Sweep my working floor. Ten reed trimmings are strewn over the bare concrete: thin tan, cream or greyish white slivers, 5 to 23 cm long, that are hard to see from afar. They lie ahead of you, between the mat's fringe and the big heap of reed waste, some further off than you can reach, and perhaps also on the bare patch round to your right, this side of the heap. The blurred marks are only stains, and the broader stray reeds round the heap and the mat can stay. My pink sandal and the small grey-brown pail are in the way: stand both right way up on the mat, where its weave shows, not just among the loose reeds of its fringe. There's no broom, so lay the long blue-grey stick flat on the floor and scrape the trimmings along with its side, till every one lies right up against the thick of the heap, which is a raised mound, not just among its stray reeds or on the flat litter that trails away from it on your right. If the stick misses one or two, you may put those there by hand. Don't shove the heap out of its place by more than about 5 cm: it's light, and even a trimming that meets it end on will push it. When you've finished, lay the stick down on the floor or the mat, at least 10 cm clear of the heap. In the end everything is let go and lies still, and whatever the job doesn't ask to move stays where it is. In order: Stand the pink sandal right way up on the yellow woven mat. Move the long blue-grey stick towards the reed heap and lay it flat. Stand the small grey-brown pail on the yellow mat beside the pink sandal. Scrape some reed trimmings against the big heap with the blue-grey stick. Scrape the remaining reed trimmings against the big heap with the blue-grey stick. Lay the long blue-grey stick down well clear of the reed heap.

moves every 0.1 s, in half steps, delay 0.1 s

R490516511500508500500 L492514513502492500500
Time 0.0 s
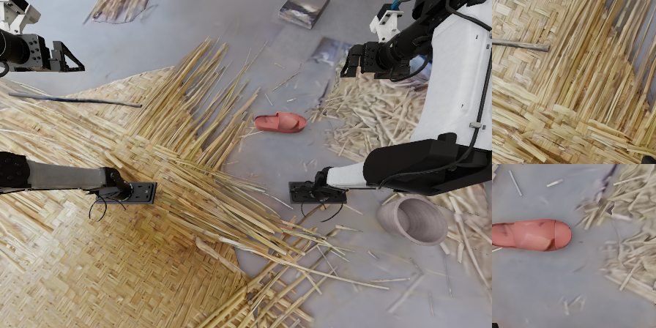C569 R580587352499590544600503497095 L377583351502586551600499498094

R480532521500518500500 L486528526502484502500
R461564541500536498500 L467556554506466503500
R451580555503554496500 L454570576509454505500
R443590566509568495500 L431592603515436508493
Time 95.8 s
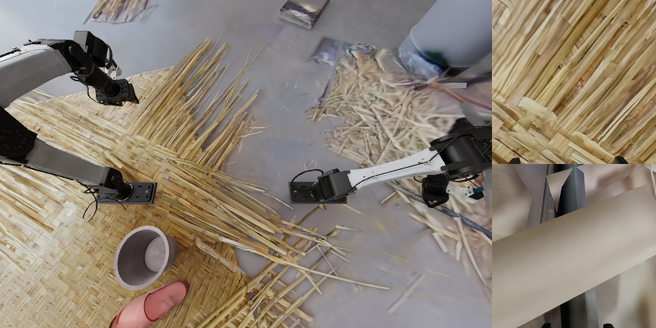C569 R697681275536576446446470421032 L387632363494597524598501520059

R435586595529492519490
R434584599529488519490
R433584603529484521490
R434582599529484521490
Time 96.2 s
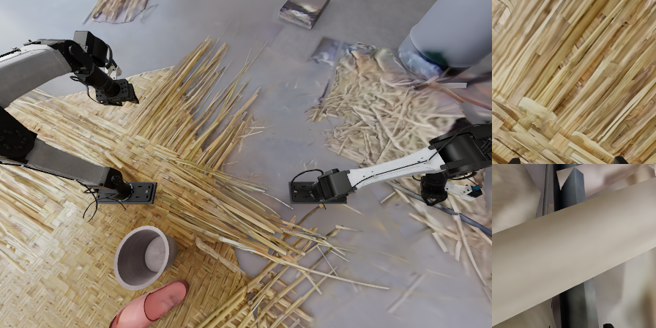C569 R697681277537576447447470420032 L387632363494597524598501520059

R434580601527482522490
R433578605527478524490
R434578601527478524490
R433576605524474526490
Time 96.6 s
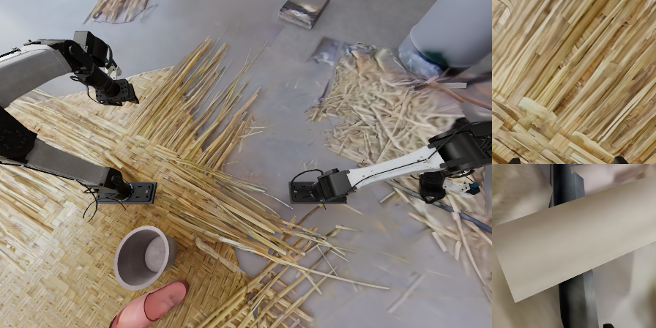C569 R696681279540576449449472419032 L387632363494597524598501520059

R433576603524474526490
R432574609522470528490
R433574607522470528490
R433574605522470530490
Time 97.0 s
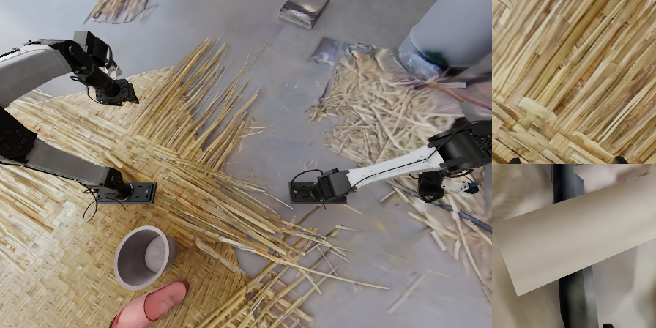C569 R696681280541576450449474418032 L387632363494597524598501520059

R432574611522466530490
R432574609521466532490
R433572607521468532490
R435572605519468531490
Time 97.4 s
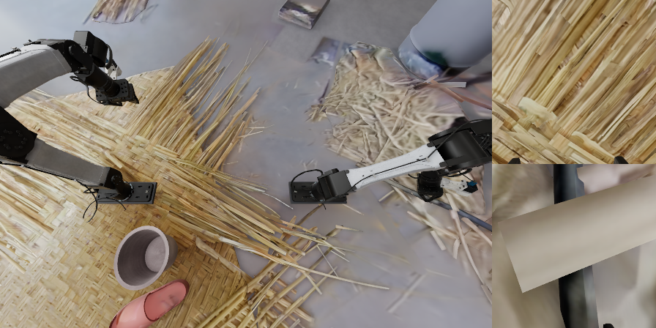C569 R695681281543576450450474417032 L387632363494597524598501520059

R432570611519464531490
R432570611519464531490
R434570609519464531490
R435574607521466532490
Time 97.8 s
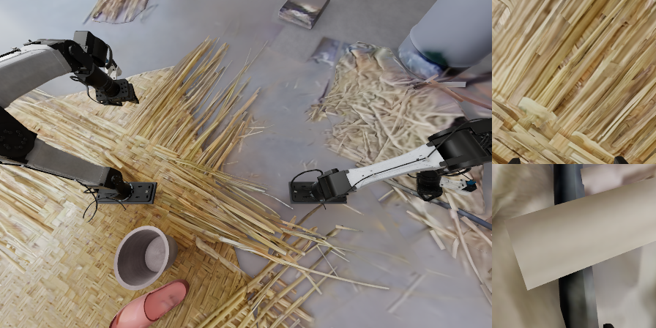C569 R695681281543576451451474417032 L387632363494597524598501520059

R435572607521468532490
R435572607521468532490
R435572607521468534490
R435572607521468534490
R435572607521468534490
R435572607521468534490
R435572607521468534490
R435572607521468532490
R435574607521468532490
R435574607521468532490
R500500500500500500490
hold
R499502504
R499504508
R499504508
R499504508
R499504508
R499504508
R499508508502494502490
R499510508502490502490
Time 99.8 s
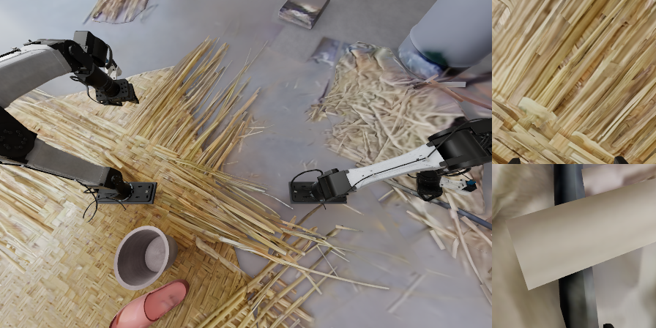C569 R695681281544576451452474417032 L387632363494597524598501520059

R499512508502486502490
R498516510504484503490
R496516512504482503490
R494516511503480505490
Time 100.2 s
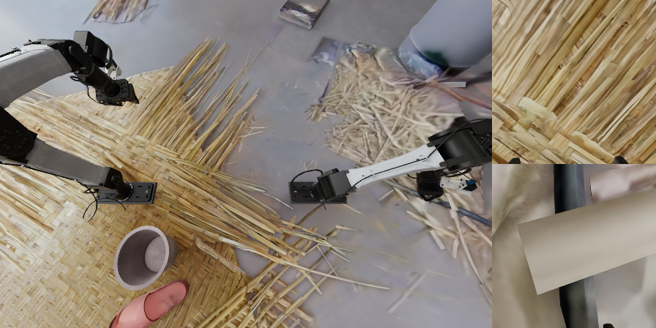C569 R696681282546575453455474415032 L387632363494597524598501520059

R492516515503476507490
R489518517503474509490
R487518520500474510490
R484522522500472510490
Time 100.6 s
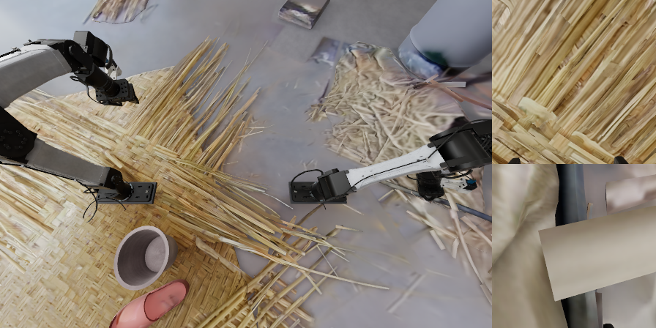C569 R697681282550575458461476411032 L387632363494597524598501520059

R484526524500472512490
R482526527502472512490
R479526529502474512490
R479530531502476512490
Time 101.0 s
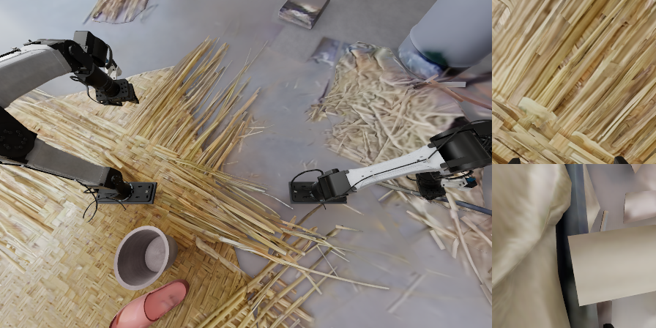C569 R699681283554575462469475408032 L387632363494597524598501520059

R477534533504476515490
R475536532504478515490
R474536534504480515490
R472538534504482513490
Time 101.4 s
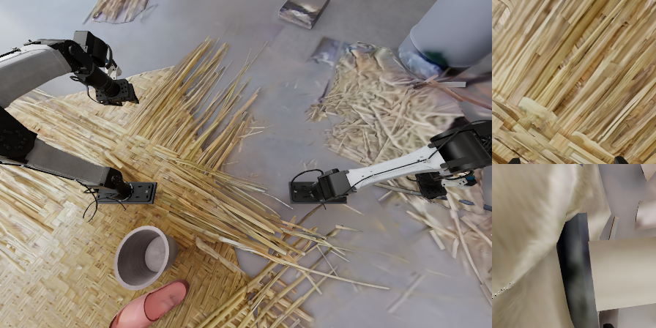C569 R699681284555575464475474407032 L387632363494597524598501520059

R471538532506486513490
R471538530506486513490
R471538530506488513490
R471538530506488513490
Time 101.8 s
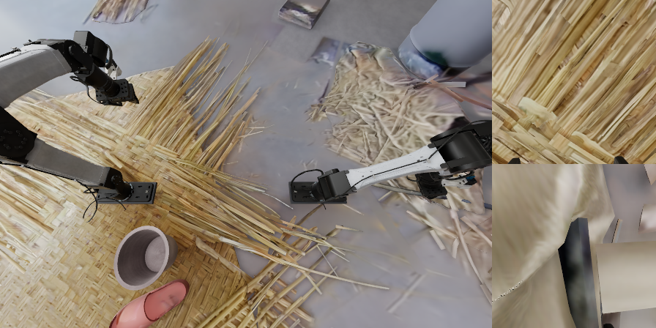C569 R700681284556575465477473406032 L387632363494597524598501520059

R469538530506488513490
R469538530506488513490
R500500500500500500490
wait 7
R495488491
R493474481498504500490
R489454466496506499490
R483438451494508499490
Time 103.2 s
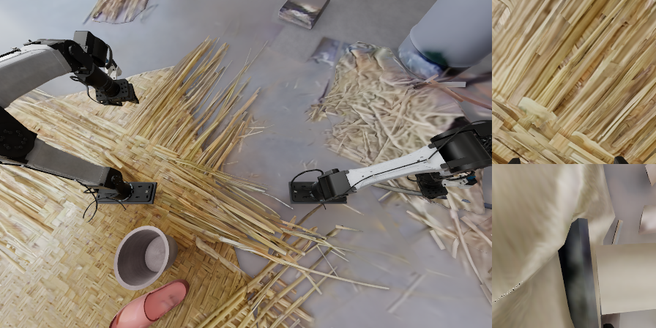C569 R700680285556576466478474406032 L387632363494597524598501520059

R475426437494512499490
R467426424492516501490
R451430413495520503490
R434438415499522504490
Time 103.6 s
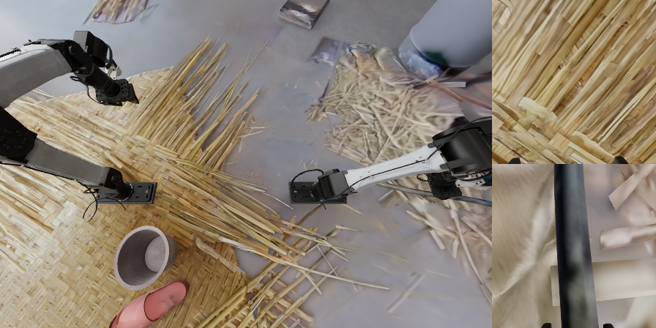C569 R699668280558574466474477406032 L387632363494597524598501520059

R422438419506524503490
R417438422512526500490
R419436425514526498490
R418438427516526499490
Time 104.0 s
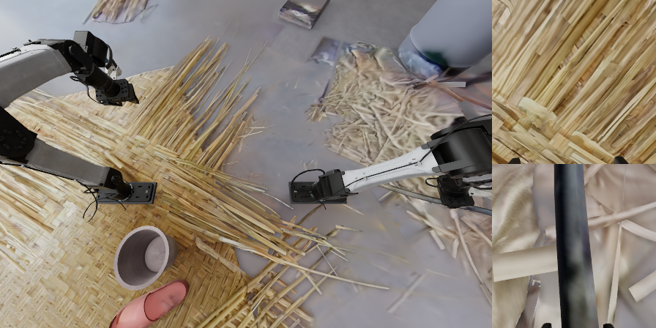C569 R691656271556575465466483408032 L387632363494597524598501520059

R429454438514522500490
R437470450512520502490
R452496468505514507490
R463512478502510510490
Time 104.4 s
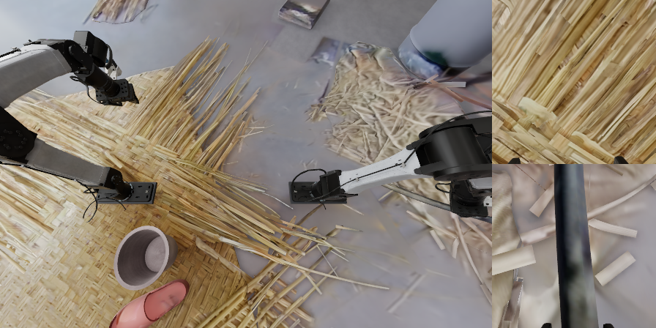C569 R684645263557575467457493410032 L387632363494597524598501520059

R469520481498506510490
R473516480497506508490
R477514478495508505490
R479508477495508505490
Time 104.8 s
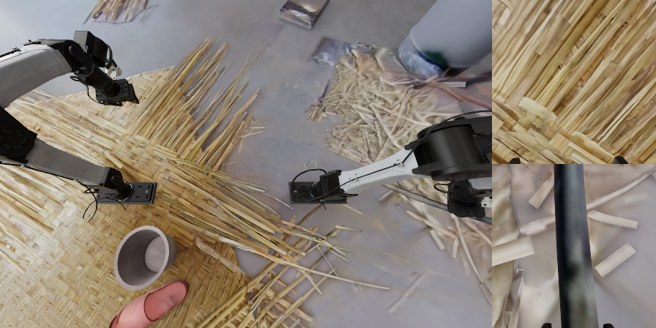C569 R682646264555577468457494410032 L387632363494597524598501520059

R483504477495508503490
R489500482495506503490
R492498489496504501490
R495498493
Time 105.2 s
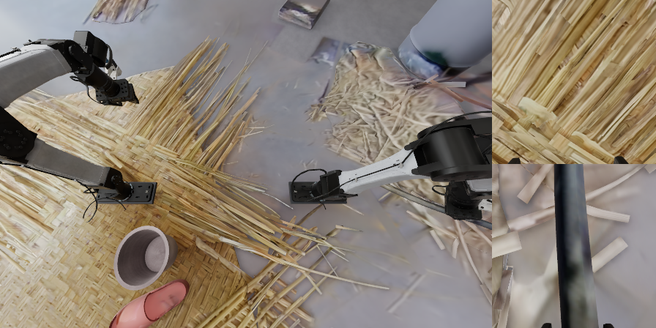C569 R680647261553578466455492411032 L387632363494597524598501520059

R498498498
hold
hold
hold
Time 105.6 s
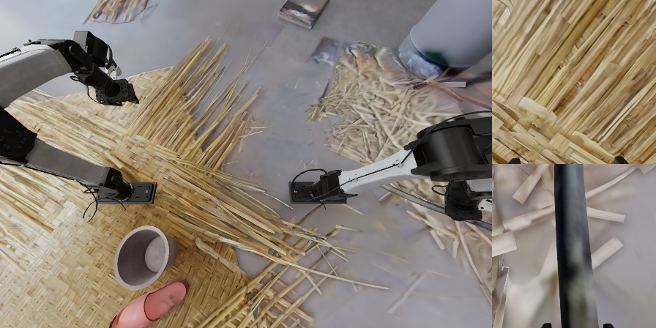C569 R680647261553577465454491412032 L387632363494597524598501520059

hold
R490512513498500502490
R478522525495500503490
R459538544493502505490
R450546561491502505490
R449546569492502501490
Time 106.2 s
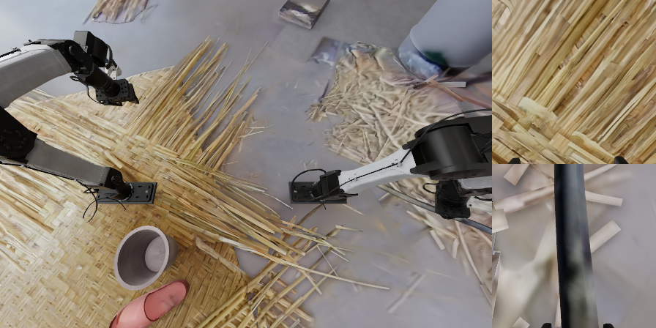C569 R674652264549579463454487412032 L387632363494597524598501520059

R449544565490504498490
R451542557490508496490
R453542555488508496490
R456546550490510496490
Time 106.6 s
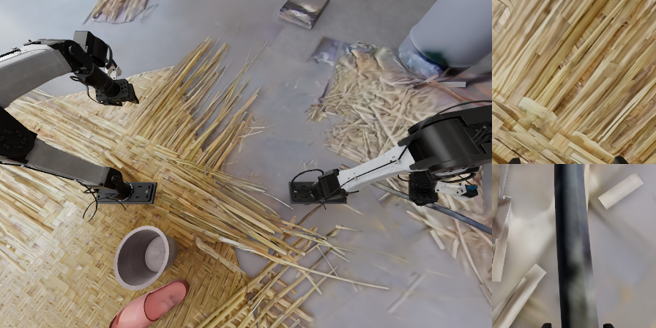C569 R664660276547579460457481412032 L387632363494597524598501520059

R457558542490510500490
R468572521492510501490
R477582505491508503490
R485572494494508501490
